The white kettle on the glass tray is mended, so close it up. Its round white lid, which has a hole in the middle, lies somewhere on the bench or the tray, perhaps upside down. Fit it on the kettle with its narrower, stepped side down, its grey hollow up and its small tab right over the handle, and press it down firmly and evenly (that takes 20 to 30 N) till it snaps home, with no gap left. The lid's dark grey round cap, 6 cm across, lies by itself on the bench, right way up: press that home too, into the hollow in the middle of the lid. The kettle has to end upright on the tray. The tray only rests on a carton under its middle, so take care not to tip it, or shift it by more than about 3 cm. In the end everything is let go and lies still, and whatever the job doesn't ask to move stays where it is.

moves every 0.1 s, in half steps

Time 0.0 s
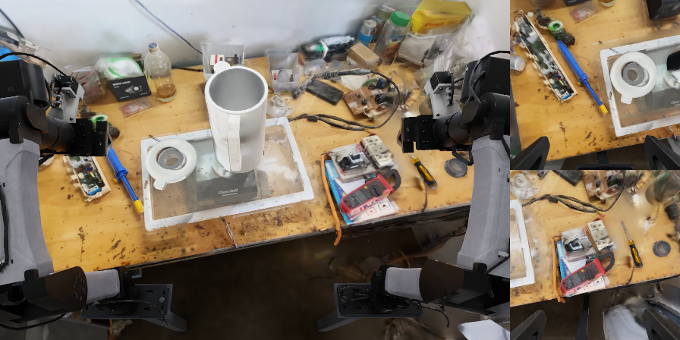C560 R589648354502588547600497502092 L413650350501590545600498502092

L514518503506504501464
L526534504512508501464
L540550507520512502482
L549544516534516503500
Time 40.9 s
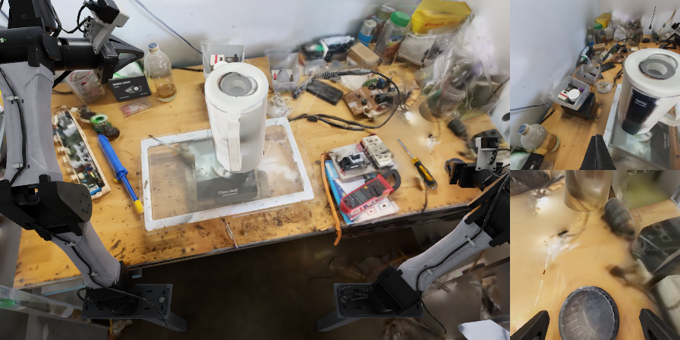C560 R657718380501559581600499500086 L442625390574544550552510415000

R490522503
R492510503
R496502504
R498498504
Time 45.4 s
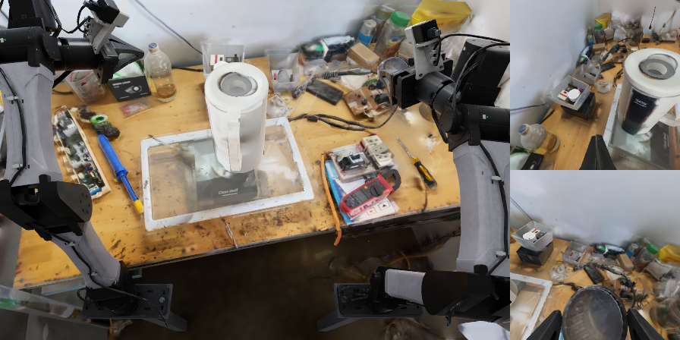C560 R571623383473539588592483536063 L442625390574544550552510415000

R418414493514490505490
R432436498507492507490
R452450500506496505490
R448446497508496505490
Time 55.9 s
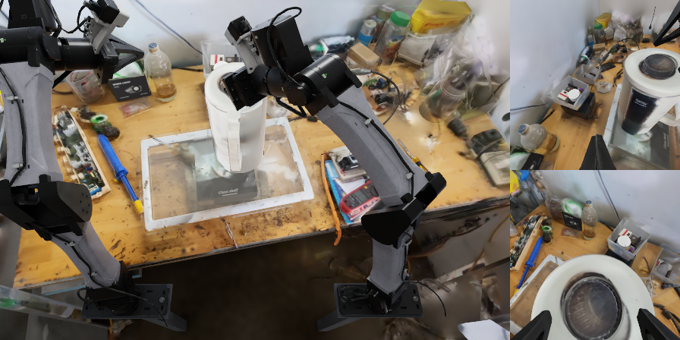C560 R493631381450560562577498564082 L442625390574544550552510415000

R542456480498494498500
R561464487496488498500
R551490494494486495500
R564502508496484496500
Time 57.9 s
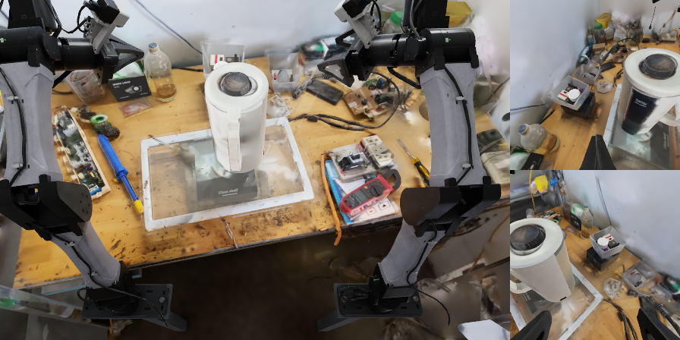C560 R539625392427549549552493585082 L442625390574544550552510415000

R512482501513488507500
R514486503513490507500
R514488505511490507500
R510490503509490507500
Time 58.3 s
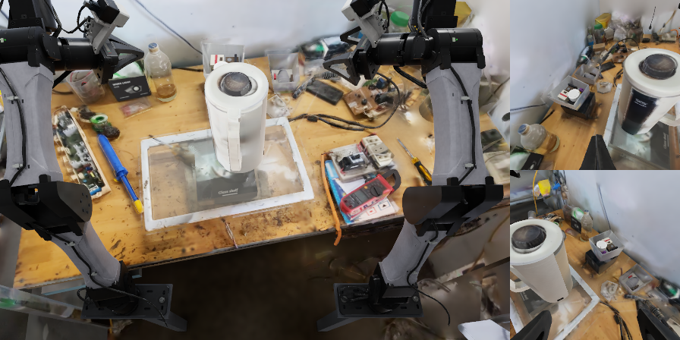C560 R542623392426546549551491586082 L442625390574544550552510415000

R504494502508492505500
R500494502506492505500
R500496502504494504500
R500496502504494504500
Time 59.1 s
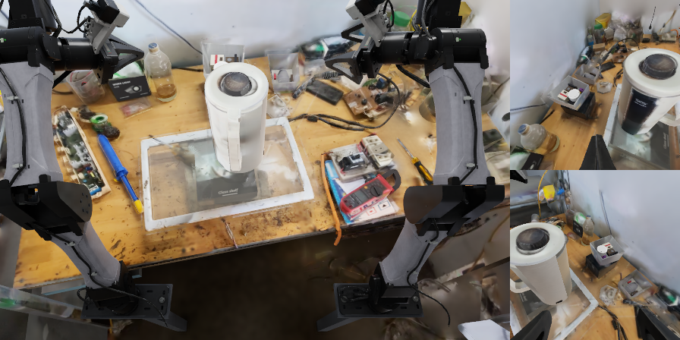C560 R542622392423542548548489587082 L442625390574544550552510415000

R500506502
R500506502
hold
hold
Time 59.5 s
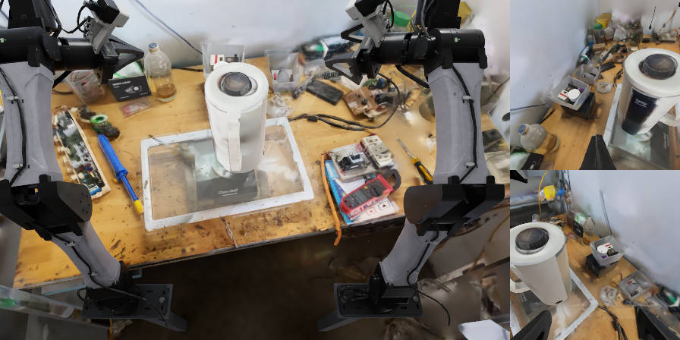C560 R542623393423542547548489587082 L442625390574544550552510415000

hold
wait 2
L500500500500500500540
L500500500500500500540
L500500500500500500540
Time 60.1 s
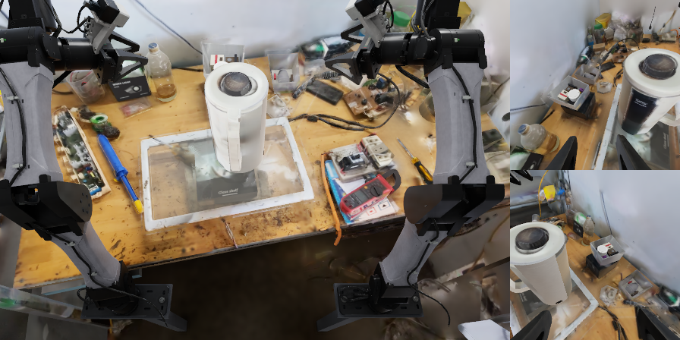C560 R542623393423542547548490587082 L442625390574544550552510415043

L500500500500500500540
L500500500500500500540
L500500500500500500525
L500500500500500500509
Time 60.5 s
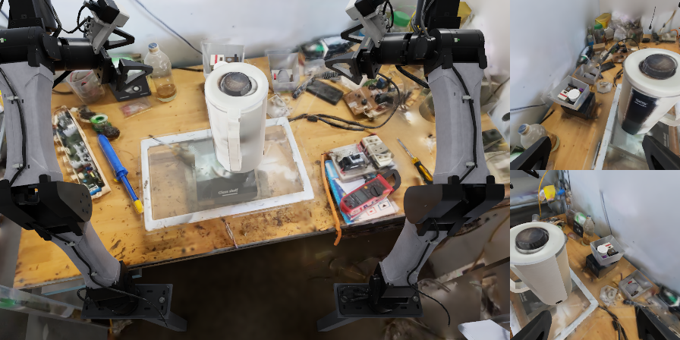C560 R542623393423542547548490587082 L442625390574544550552510415090

hold
hold
hold
hold
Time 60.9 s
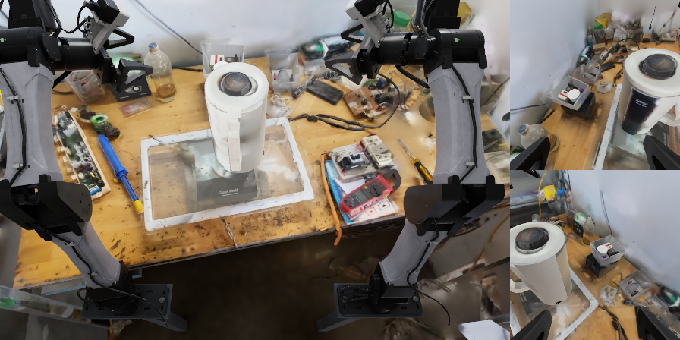C560 R542623393423542547548490587082 L442625390574544550552510415091

hold
hold
hold
hold
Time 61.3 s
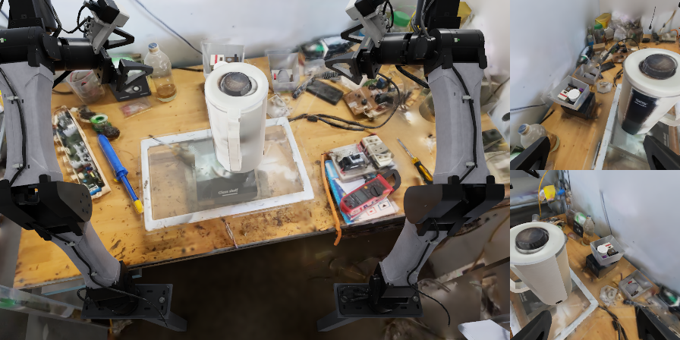C560 R542623393423542547548490587082 L442625390574544550552510415091

hold
hold
hold
hold
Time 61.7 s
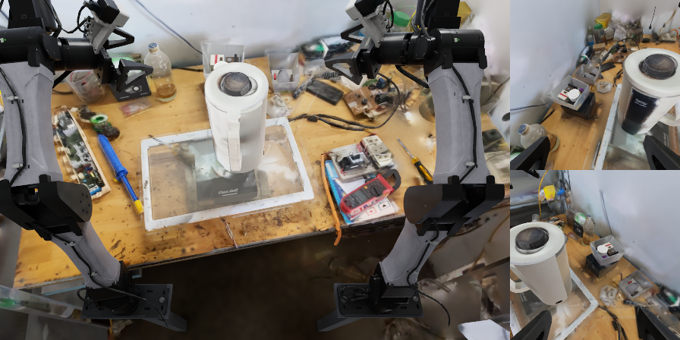C560 R542623393423542547548490587082 L442625390574544550552510415091

done
